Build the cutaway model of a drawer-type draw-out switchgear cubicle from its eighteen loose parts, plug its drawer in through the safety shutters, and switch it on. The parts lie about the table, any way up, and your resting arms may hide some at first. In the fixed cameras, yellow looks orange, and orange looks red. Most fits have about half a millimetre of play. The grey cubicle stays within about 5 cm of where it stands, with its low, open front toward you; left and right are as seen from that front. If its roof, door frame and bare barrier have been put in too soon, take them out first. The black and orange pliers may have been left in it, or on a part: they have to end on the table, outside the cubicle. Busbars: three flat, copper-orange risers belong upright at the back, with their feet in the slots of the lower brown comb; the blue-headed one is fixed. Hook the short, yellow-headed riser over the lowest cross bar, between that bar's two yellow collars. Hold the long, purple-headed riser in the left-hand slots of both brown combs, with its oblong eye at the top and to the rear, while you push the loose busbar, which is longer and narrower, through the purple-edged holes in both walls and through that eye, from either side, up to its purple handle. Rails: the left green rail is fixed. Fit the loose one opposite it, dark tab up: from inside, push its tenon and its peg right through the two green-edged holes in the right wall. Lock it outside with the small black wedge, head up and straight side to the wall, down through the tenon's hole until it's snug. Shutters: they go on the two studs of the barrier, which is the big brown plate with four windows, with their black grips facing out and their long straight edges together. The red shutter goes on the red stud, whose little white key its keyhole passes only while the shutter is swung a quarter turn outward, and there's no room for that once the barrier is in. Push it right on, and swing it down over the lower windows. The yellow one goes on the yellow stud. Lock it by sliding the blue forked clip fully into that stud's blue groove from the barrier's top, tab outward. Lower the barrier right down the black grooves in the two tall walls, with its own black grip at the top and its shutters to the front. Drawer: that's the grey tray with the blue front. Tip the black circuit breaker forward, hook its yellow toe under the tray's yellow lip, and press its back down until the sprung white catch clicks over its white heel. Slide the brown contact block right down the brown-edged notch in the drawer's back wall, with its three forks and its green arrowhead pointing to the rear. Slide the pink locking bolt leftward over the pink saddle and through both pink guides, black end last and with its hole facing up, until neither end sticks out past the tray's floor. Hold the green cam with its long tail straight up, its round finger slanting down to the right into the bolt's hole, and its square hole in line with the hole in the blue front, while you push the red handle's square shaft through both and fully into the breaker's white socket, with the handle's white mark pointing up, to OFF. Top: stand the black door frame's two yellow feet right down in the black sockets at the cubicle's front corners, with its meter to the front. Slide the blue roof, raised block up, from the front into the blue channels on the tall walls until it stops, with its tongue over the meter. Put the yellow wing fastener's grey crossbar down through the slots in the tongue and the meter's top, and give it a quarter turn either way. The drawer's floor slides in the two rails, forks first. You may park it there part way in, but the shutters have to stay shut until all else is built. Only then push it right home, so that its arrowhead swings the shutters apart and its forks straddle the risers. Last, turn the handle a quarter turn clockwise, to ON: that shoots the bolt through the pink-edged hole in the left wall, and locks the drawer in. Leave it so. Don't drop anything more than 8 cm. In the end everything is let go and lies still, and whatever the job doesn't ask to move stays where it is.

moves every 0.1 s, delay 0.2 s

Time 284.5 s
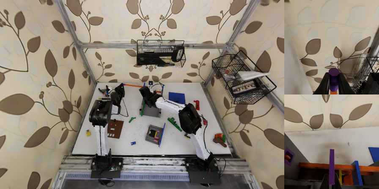C552 R516689407515553584599497484004 L455686418514497599500400497016

L539500493498510501490
L529500495498509501490
L513500497498505501490
L508499498498504501490
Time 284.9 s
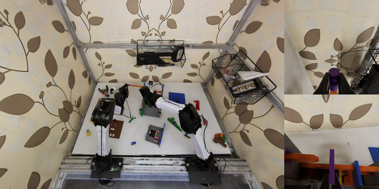C552 R516689407515553584599497484004 L464686417520497598500400497015

L508499498498504501490
L508499498498504501490
L509500498498504501490
L509499498498504501490
L509500498499504501490
L509500498499504500490
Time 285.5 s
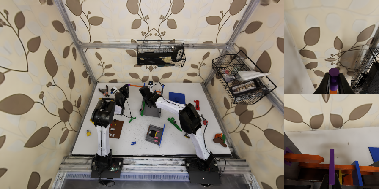C552 R516689407515553584599497484004 L464686417520498598501400498015

L510500498500504500490
L510500498500504500490
L509500498500504500490
L509500498500503500490
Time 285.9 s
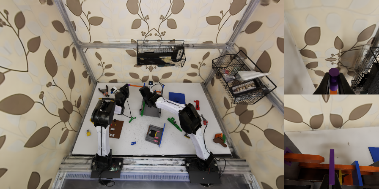C552 R516689407515553584599497484004 L465686417520499598501400499015

L508500498500503500490
L508500498500503500490
L509500498
L509500498
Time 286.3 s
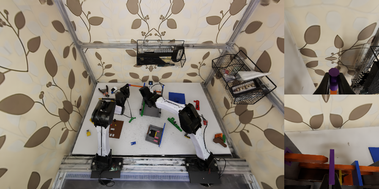C552 R516689407516553583599497484004 L467686416522499598501400499015

L508500498
L507500498
L503500499
hold
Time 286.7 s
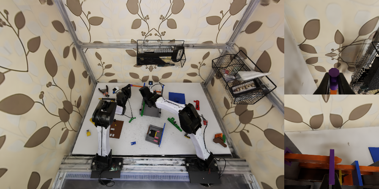C552 R516689407516553583599497484004 L470686416525499597501400499015

hold
hold
hold
hold
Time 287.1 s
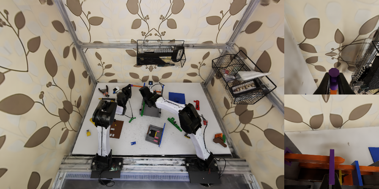C552 R516689407516553583599497484004 L470686416525499597501400499015

L498500500
L497500501
L497500501
L497500501
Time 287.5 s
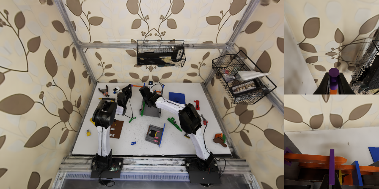C552 R516689407516553583599496484004 L471686416525499597501400499015

L497500501
L497500501
L496500501
L496500501
L497500501
L497500501
L497500501
L498500500
L498500500
L498500500
L498500500
L498500500
L498500501
L498500501
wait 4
R498498501500500500514
R496496501500499501511
R497496501500499502508
R501494502501501504500
R504494499501503505500
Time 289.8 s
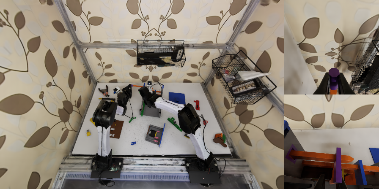C552 R514690407515553583599493486016 L471686416525499597502400498015

R507494496501504505500
R507490492502505505500
R507488487502506505500
R506482481502505505500
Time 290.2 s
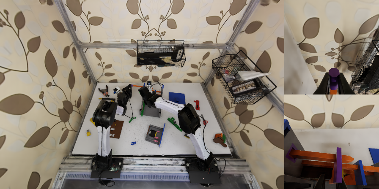C552 R514690406516553583599492486016 L471686416525499597502400498015

R506476478503505506500
R506470480503505508500
R512463487505507509500
R520460496506510509500
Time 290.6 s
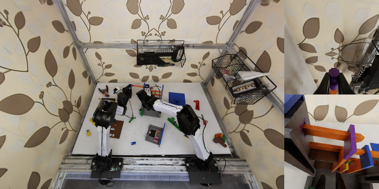C552 R509694398513556582599488492015 L471686416524499597502400498015

R525463499506510509500
R524466499505510508500
R522468497505509507500
R520468498505509508500
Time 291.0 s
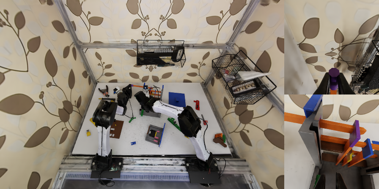C552 R508691395512557581599489493015 L471686416524499597502400498015

R520467498506509508500
R521467500506510508500
R523468503506510508500
R524469505506511508500
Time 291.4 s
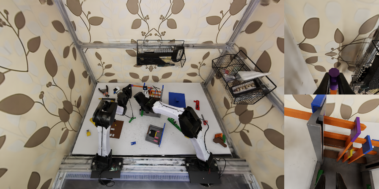C552 R507690392511558581599489495015 L471686416524499597502400498015

R525469507506511508500
R524469507507511508500
R524468508507510508500
R522470507507510507500
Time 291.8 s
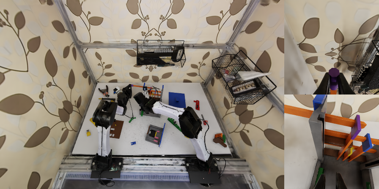C552 R507690392511558581599489494015 L471686416524499597502400498015

R518476507506508505500
R514487507504506503500
R507498504502503501500
R501504501
